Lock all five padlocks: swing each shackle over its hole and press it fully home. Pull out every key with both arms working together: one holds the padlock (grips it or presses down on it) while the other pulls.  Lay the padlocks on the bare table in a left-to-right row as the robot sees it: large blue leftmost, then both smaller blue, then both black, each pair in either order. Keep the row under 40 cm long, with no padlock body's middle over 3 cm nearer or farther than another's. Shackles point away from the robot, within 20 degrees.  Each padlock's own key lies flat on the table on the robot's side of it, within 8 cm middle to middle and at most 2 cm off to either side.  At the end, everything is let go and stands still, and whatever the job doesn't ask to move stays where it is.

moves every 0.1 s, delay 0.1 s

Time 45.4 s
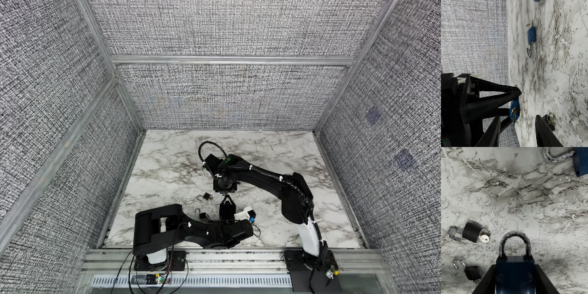C551 R506702347496599512600504500038 L511698336503527596502596473037

R510511506504501491490 L489507501500498506500
R510511506504501491490 L489507501500498506500
R509510506503501492490 L489507501500498506500
R508506505503501494490 L489507501500498506500
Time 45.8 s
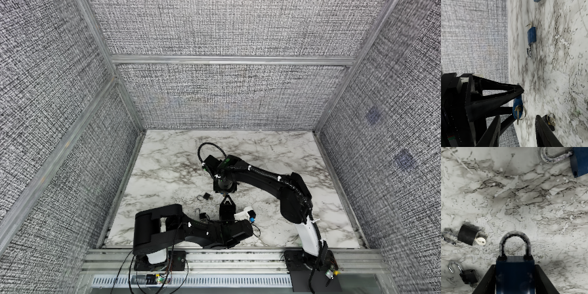C551 R507704347499599513600500500038 L511698336503527596502596473037

R505502504503501497490 L489507501500498506500
R504499504503500498490 L489507501500498506500
R503499503 L489506501500498506500
R503499503 L491504501500498505500
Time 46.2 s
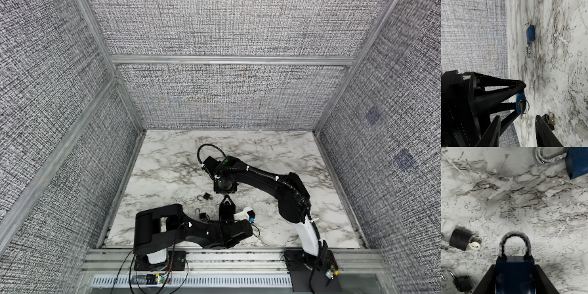C551 R508705348502599514600498500038 L510699337502527596500596473037

R503499502 L494502500501499503500
R503499502 L495501500
R503499502 L496501500
R503499502 L498499501
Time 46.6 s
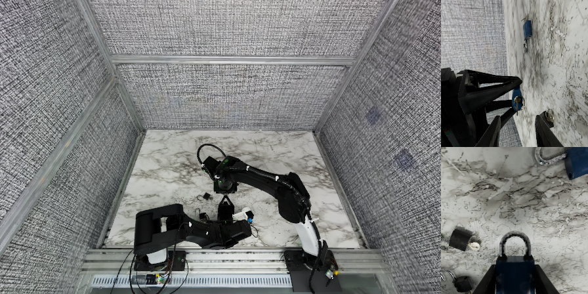C551 R508705348503599514600497500038 L509700337501528596498596472037

R503499502 L499498501
R502499502 L499497501
R502499501 L498497501
L498498501
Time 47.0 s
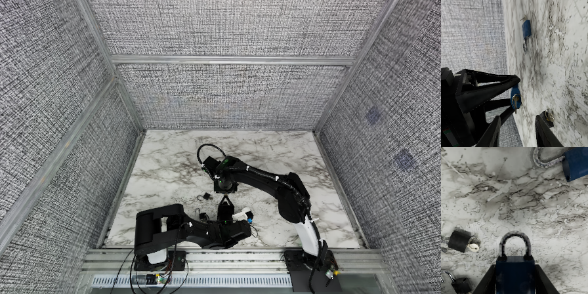C551 R508705349503599516600497500038 L509700337501528596497596472037

L498497501
L498497501
L498498501
L498498501
L498498501
L498498501
L498498501
L498498501
L498498500
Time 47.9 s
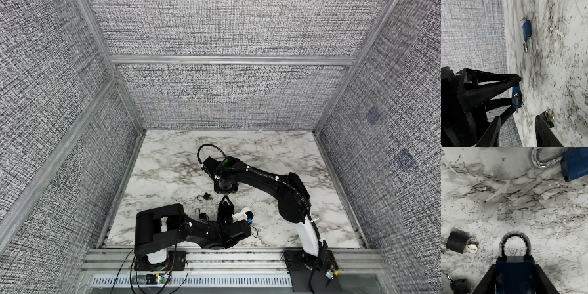C551 R508705349504599516600496500038 L509700337501528596497596472037

L498498500
hold
hold
hold
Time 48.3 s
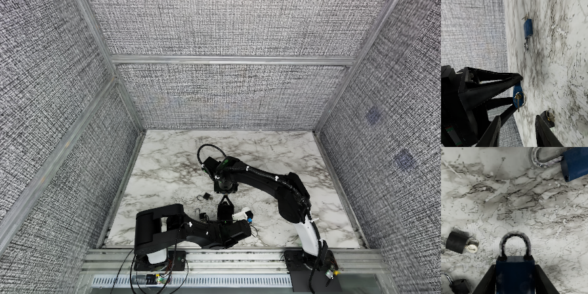C551 R508705349504599516600496500038 L508700337501527596497596473037

L500500503
L501501506500500498500
L503503512
L505505516500501497500
L508505515499503497500
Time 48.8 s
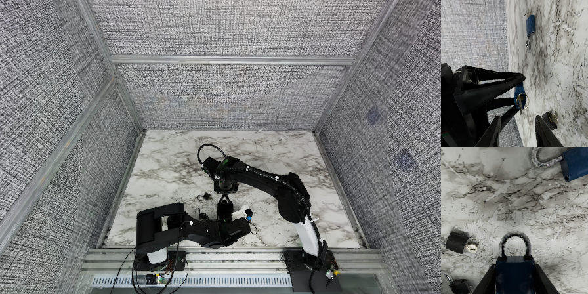C551 R508705349504599516600496500038 L507700339499526597498597474037

L510504512499504497500
L512501506499504497500
L511501502499504497500
L510501500499504498500
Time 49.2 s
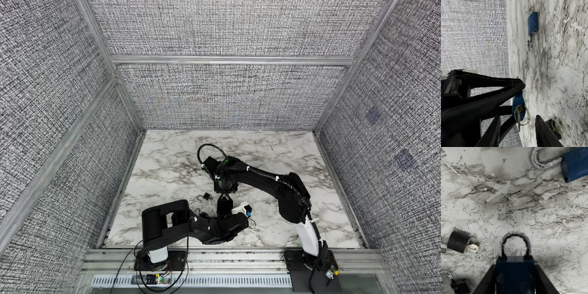C551 R508705349504599516600496500038 L507701343498525597499597475037

L509500500498504498500
L508501500498504498462
L508502500498503498462
L507501500498503498484
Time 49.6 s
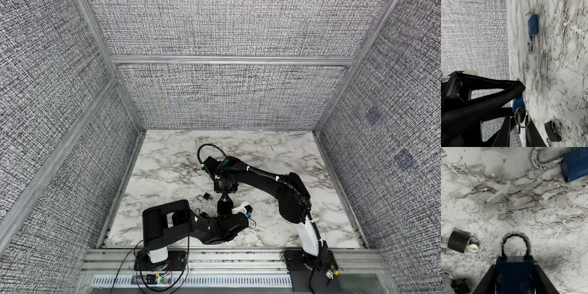C551 R508704349504599516600496500038 L508701343499525597499597475008

L507500500499502497500
L507500500499502498500
L507500500499502498500
L507499498499502498499
L507498496499502498499
L507497491499502498499
L505496487499502498499
L505494482499502498499
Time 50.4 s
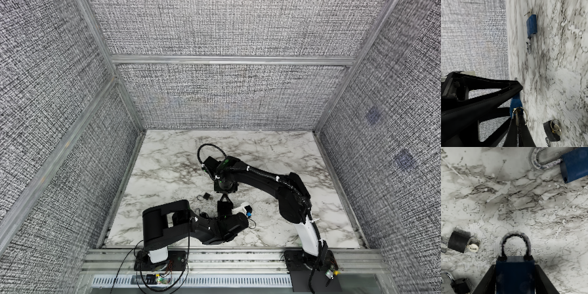C551 R508704349504599516600496500038 L508702342499525597499597475001

L505493479498502498499
L505493479498502498499
R499501502 L504493481498501498499
R499501502 L504493485
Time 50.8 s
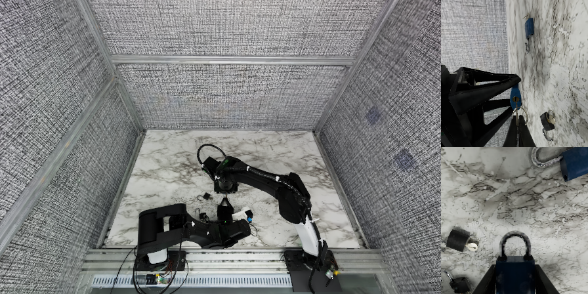C551 R508704348504599516600496500038 L508701337501526597498597474001

R499501501 L503491489500500497499
R499502500502501500490 L503492492497499497499
R498504499504501500490 L503494493494499497499
R499508497507501500490 L503498493488499497499
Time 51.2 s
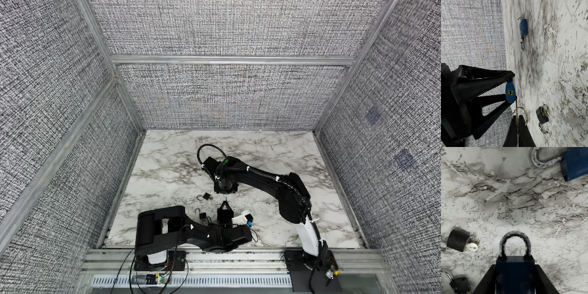C551 R508705348504599516600496500038 L508701334500528596497596472001

R498508495511501501490 L503504490483500497499
R496506495514501502490 L502512487479501498499
R493504498516501503490 L500516486476501500499
R492504502517502504490 L499519485475501500499
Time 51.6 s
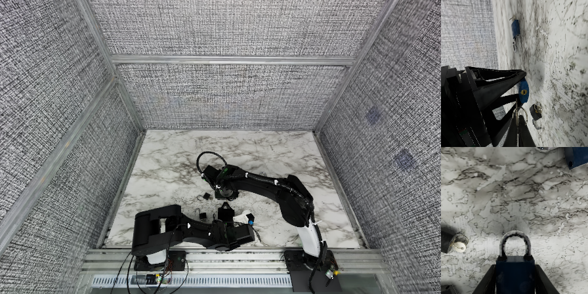C551 R510710344506597521600493502038 L509703332500539592498592461001

R493506503518503504490 L500518485474500500499
R494508505516503503490 L500517487477500499499
R493507507515503504490 L501516489480500499499
R493505509512503504490 L501515490486500499499
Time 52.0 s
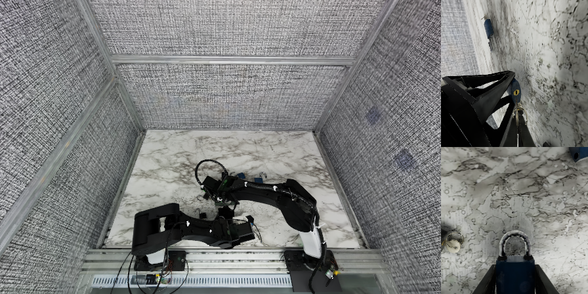C551 R509715341506594532600493502038 L508708329499557582496582443001

R495505510509503504490 L502513493491500498499
R495504509507503503490 L503513494494500498499
R496505508506503503490 L503513496495500499499
R497505507505502502490 L502513496496500499499
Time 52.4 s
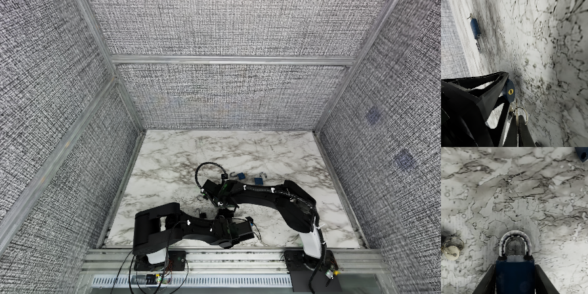C551 R508717342504593537600495501038 L508712328499562578497578438001

R499508506504502501490 L501513496496500499499
R499509505504502500490 L500513496496499499499
R499508505503502500490 L500512497497499499499
R500509505503502499490 L500510497497499499499
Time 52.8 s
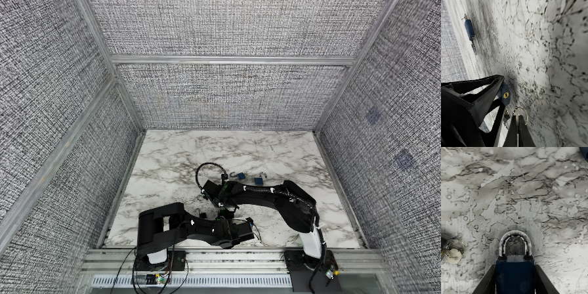C551 R508718343502592538600497501038 L508714328499563578496578437001

R500510504503502499490 L500509497497500499499
R501510504503502499490 L500507497497500499499
R502510504503502498490 L500506497497500499499
R502509503502502498490 L500505497497500499499
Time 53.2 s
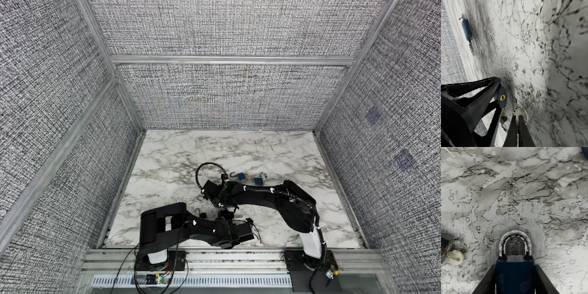C551 R507719343502592539600498501038 L508715328499563578497578437001

R502508504502502498490 L499505496497500500499
R501508504502502498490 L499505496497500500499
R501508503502502498490 L499505496497500500499
R501508503502502498490 L499505496497500500499
R501508504502502498490 L499505496497500500499
R501508504502502498490 L499505497497500500499
R501508504502502498490 L499505497497500500499
R501508503502502498490 L499504497497500500499
